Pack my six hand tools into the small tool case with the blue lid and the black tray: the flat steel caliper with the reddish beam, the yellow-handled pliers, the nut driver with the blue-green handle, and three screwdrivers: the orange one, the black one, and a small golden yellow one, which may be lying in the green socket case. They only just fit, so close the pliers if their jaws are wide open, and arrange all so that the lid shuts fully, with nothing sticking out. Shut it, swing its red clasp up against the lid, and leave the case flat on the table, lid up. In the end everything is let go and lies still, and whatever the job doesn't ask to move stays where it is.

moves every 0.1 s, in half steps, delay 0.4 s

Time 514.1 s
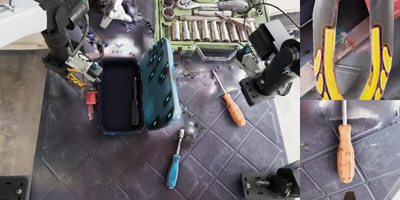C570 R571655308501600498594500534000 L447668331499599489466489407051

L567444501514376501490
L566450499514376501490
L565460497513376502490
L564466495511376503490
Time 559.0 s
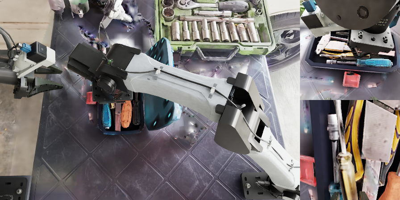C570 R475668314487598515599512509021 L447639314580558512516499401039

R507452489513502502500
R510432485520502502500
R528432468523504500500
R546446455524506498500
R575474429521508493500
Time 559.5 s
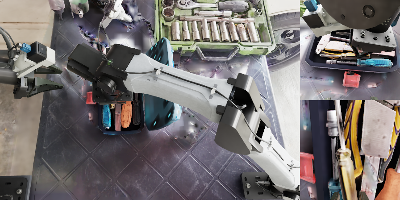C570 R476666312487598514599512510021 L447639314580558512516499401039

R593494412518510492500
R605506402521512493500
R608510403524514493500
R609514433541518495500
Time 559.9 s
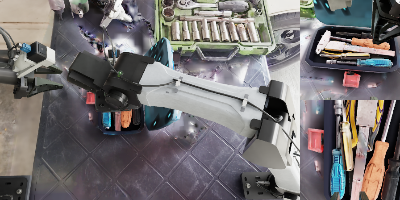C570 R480655304485596523598512513021 L447639314580558512516499401039

R606514460558520497500
R597514500571522496500
R584510526579522496500
R580504558583520501500
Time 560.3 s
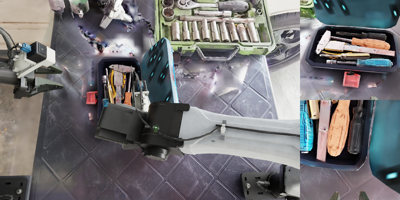C570 R498654284488594531599507515021 L447639314580558512516499401039

R584500574584518502500
R581490597564514503500
R572484609544510500500
R557480599527506494500
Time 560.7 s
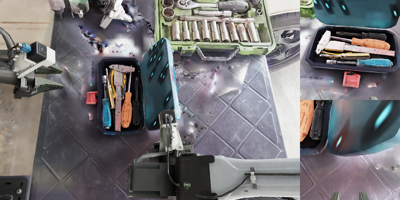C570 R513657278493581558599500513021 L447639314580558512516499401039

R549490580516502484500
R531500547510498481500
R520502530508500486500
R512502516507502489500
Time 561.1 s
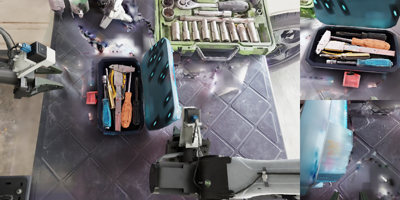C570 R524658290492563577600506506021 L447639314580558512516499401039

R512504514507502492500
R511504515506504494500
R510504513506504494500
R510504510506504494500
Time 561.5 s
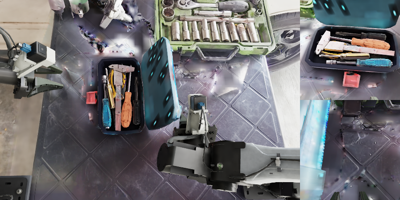C570 R527656296493561579600501508021 L447639314580558512516499401039

R508506507504504495500
R507508505
R504508502
R501506502
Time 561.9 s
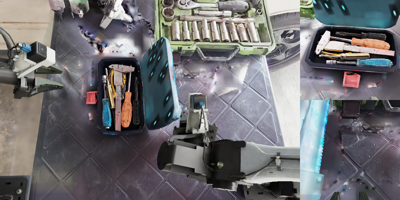C570 R528656297494560580600500508021 L447639314580558512516499401039

hold
hold
hold
hold
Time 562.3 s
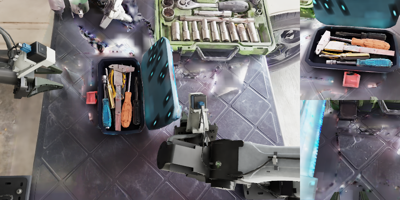C570 R529657298496559581600498507021 L447639314580558512516499401039

R485484497498500501479 L501506502486492496540
R471468498498500501479 L503512501474484494540
R451450498 L503518501463476491531
R434438497502500511500 L503524498456472491514
R431442496502500511500 L504526495450472489506
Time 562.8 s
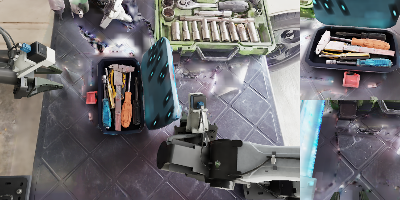C570 R529657298497559581600497507013 L447639314580558512516499401050

R432444493501498509500 L506524494447472489500
R422444492501498513500 L506522494449472488500
R413446490499498514500 L506520494449472488500
R412456488500496512500 L506522494447472489500
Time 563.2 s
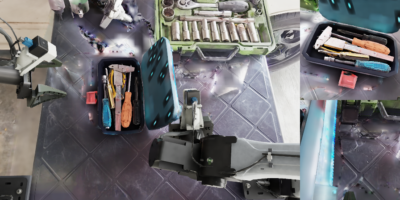C570 R525652299500560580600493505000 L447642314581558513527484405092

R414462487500496512500 L506522494448472490500
R416468486500498512500 L506522494450472489500
R416472486499498510500 L506522494450472489500
R416480486500498512500 L507522492447472489500
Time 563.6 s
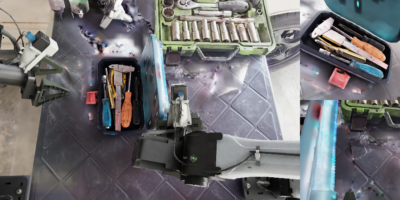C570 R515645299500559581600493505000 L448646315581557511540458418092

R416484486500498512500 L507522492447472489500
R418492485499498510500 L508522493448472490500
R419498484501498509500 L506522494448472490500
R422504485500498507500 L505522493447472491500
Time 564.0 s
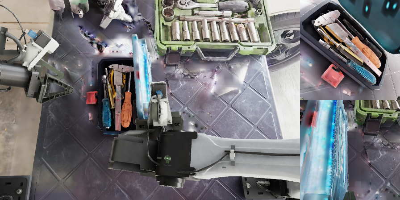C570 R505643298500559581600493505000 L448649315582557510548442434092

R424510484500498507500 L505522493447472491500
R428516484500498507500 L508524493448472490500
R433520483500498507500 L508526493448472490500
R437526483500498507500 L513538490447474491500
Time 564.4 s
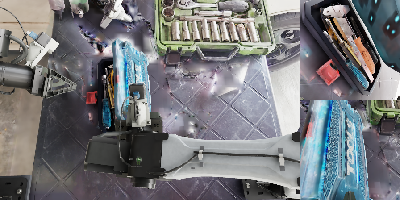C570 R494644298499559581600494505000 L448652315582556509554428457092

R443532485499498505500 L516546491447476491500
R459520484499496505500 L514536488459484493500
R465516483499496505500 L515534487472490495500
R468512484500496507500 L517532490486496496500
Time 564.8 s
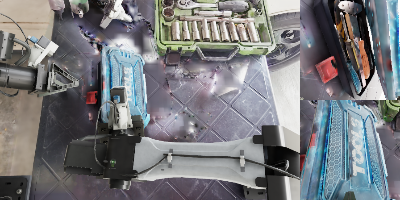C570 R485649298499559581600495505000 L449655315583555509556419483092

R468516484500496507500 L519536489490498499500
R469512483499496505500 L513532486488498500500
R472510484 L512524489491500501500
R472506484499498505500 L509518492494500501500
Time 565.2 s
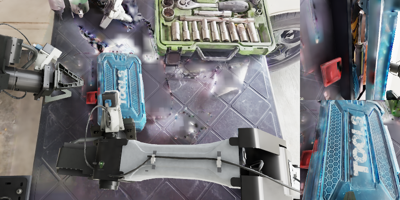C570 R481655298499559581600495505000 L451661316584554508554416501092

R472508484499498505500 L509516492
R474510483499498505500 L509516495
R477516483498496504500 L509518495
R476520482496496505500 L508518493
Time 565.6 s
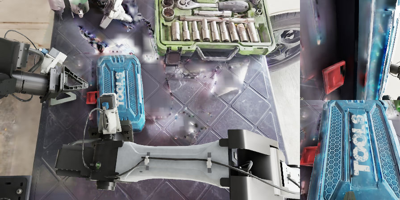C570 R479658298499559581600495505000 L453665315584553506553415504092

R478520482495496503500 L503516494
R482520480494496501500 L501514495
R484520479491496501500 L500514496
R484520479491496501500 L500512496
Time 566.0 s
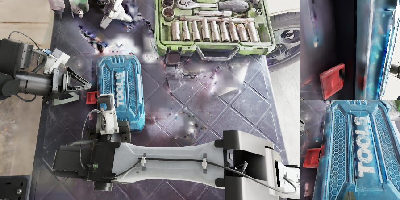C570 R477658298499557582600496504000 L455665315585553506553415504092

R484520479489496502500 L500512496
R484520479489496502500 L500510496
R486520480491496501500 L499506498
R492518482491496501500
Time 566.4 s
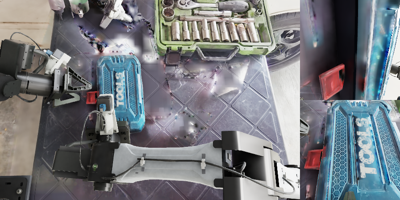C570 R477658298499556583600497504000 L455666315585553506553415505092

R495518484493496500500
R496518486492496498500
R496518486492498498500
R497516488493498500500
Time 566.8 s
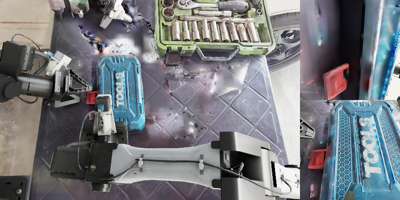C570 R475658298498556583600498504000 L455667314584554505554416505092

R497516488493498500500
R501516490494498497500
R501518490494498497500
R501516490494498497500
R501516490494498497500
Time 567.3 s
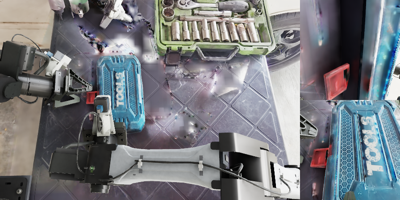C570 R475658297497556583600498504000 L455667314584554506554416505092

R501516490495498499500
R501516490494498497500
R501516490494498497500
R501516490494498497500
R501516490494498497500
R501516490494498497500
R501516490494498497500 L515500498
R501516490494498497500 L532502495
R501516490494498497500 L536504495
R501516490494498497500 L530506496495496503500
R501516490494498497500 L519506501495494503500
R501516490494498497500 L516504504497494502500
R501516490494498497500 L510502506497494502500
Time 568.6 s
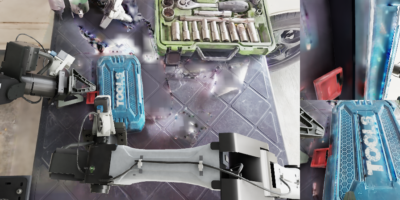C570 R475658297497556583600499504000 L459667314585553505553415502092

R501516490494496497500 L505498504
R501516490494496497500 L501486506
R501516490494498497500 L501474506
R502516492494498497500 L501462506
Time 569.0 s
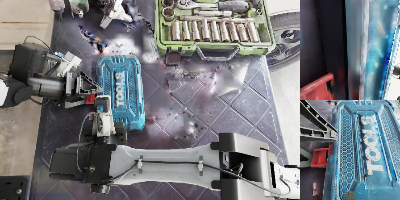C570 R475658297497556583600499504000 L463667313584553505553415504092

R501516490494496497500 L503452510
R501516490494498497500 L508444518508498498500
R502516492494498497500 L514436524511498496500
R501516490494496497500 L519436526513498495500
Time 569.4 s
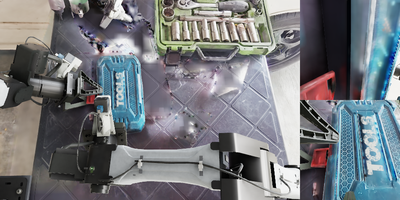C570 R475658297497556583600499504000 L462668312584555504555416507092

R501516490494496497500 L524438525515500494500
R502516492494496497500 L528438525514500492500
R502516492494498497500 L528440525514500492500
R502516492494498497500 L522448522510500494500
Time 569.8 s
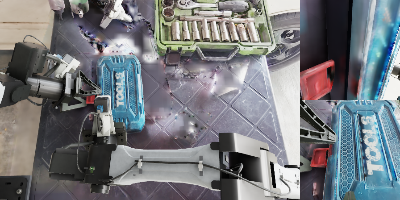C570 R475658297497556583600499504000 L462666311582557503557418510092

R502516492494498497500 L522454522510498494500
R502516492494498497500 L525456523510498494500
R502516492494498497500 L522458522510498494500
R502516492494498497500 L523460524510498494500
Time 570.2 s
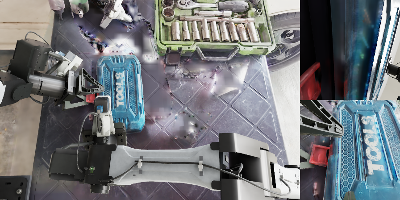C570 R475658297497556583600499504000 L464663311582557503556418509092

R502516492494498497500 L523462524512498493500
R502516492494498497500 L521462525512498493500
R502516492494498497500 L517464522510498494500
R502516492494498497500 L515466522509498495500
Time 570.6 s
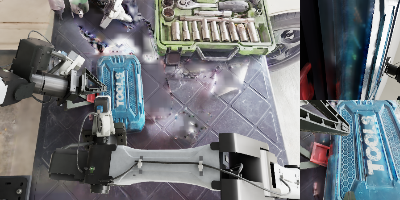C570 R475658297497556583600499504000 L466663311582557502556418509092

R502516492494498497500 L514466520509500495500
R502516492494498497500 L513466523509500495500
R502516492494498497500 L513466523510500494500
R502516492494498497500 L510472517509500495500
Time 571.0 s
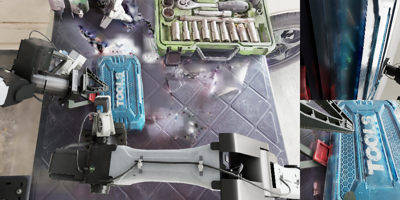C570 R475658297497556583600499504000 L467662312583556503556417509092

R502516492494498497500 L505482509505500497500
R502516492494498497500 L503486505
R502516492494498497500 L505486504
R502516492494498497500 L505486504
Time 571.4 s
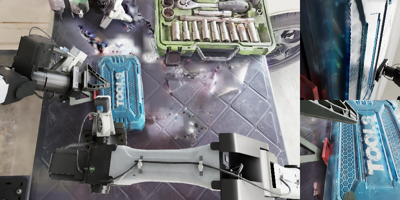C570 R475658297497556583600499504000 L468660313583555505555417507092

R502516492494498497500 L503486505
R502516492494498497500 L503486505
R502516492494498497500 L505488504
R502516492494498497500 L504490502
R502516492494498497500 L504492502
R502516492494498497500 L504492502
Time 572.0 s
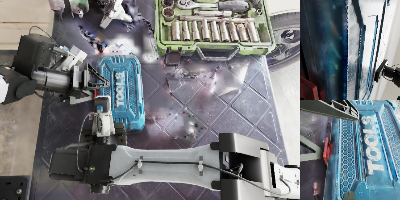C570 R475658297497556583600499504000 L468660314583555505555417507092

R502516492494498497500 L503492501
R502516492494498497500 L503492501
R502516492494498497500 L503492501
R502516492494498497500 L503494501
R502516492494498497500 L503494501
R502516492494498497500 L503494501
R502516492494498497500 L503494501
R502516492494498497500 L503494501
R502516492494498497500 L503494501
R502516492494498497500 L503494501
R502516492494498497500 L503496501
R502516492494498497500 L503496501
R502516492494498497500 L503496501
R502516492494498497500 L503496501
R502516492494498497500 L503496501
R502516492494498497500 L502496499
R503496489494498497540 L483492498
R503478489494498497540 L466488497
R501442469495498499540 L432472491
R501408458497498502540 L402472482493498504500
R496390449505500509540 L392492477487496510500
R491378457514504517523 L406498478488498511500
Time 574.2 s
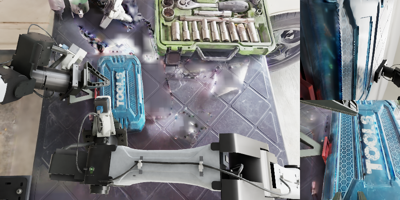C570 R475658296498557582600497505028 L468657315584554506553416504092

R494392478518508520508 L431510480488500511500
R495412496519508521500 L445522481490498510500
R496432516520508519500 L462540482485498511500
R497438527520506514500 L471554482481496511500
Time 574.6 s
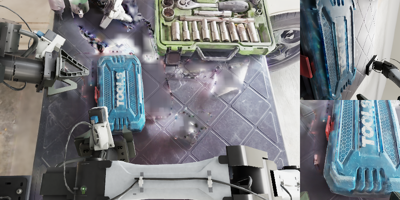C570 R476652284499566576599490510087 L456643315586550507550413501092

R497440532520506511500 L477560483477494513500
R498442533520504511500 L476564482475492512500
R498442533520504511500 L476564482473492513500
R498442533520502511500 L476564482473492513500
